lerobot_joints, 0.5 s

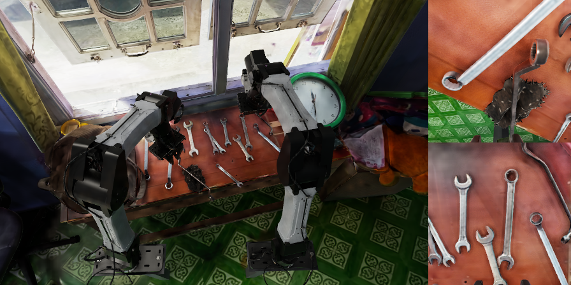R joints 10 114 107 -66 0 1, 441 -153 159, 28 6 -96, 16 -99 -1, 28. L joints -19 105 83 -74 10 -67, 289 104 102, -15 -13 -98, 74 -67 -3, 23. Camera -99 -10 848, 52 -2 -86, -3 -100 1
{"right_j1.pos": 10.1, "right_j2.pos": 113.9, "right_j3.pos": 106.7, "right_j4.pos": -66.1, "right_j5.pos": -0.1, "right_j6.pos": 0.6, "right_grip.pos": 29, "left_j1.pos": -18.7, "left_j2.pos": 105.0, "left_j3.pos": 83.1, "left_j4.pos": -74.0, "left_j5.pos": 9.9, "left_j6.pos": -66.6, "left_grip.pos": 25}

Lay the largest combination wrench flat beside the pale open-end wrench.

{"right_j1.pos": 9.8, "right_j2.pos": 116.2, "right_j3.pos": 105.4, "right_j4.pos": -64.6, "right_j5.pos": 0.2, "right_j6.pos": 1.6, "right_grip.pos": 34, "left_j1.pos": -17.2, "left_j2.pos": 102.2, "left_j3.pos": 86.8, "left_j4.pos": -79.1, "left_j5.pos": 9.5, "left_j6.pos": -64.2, "left_grip.pos": 26}
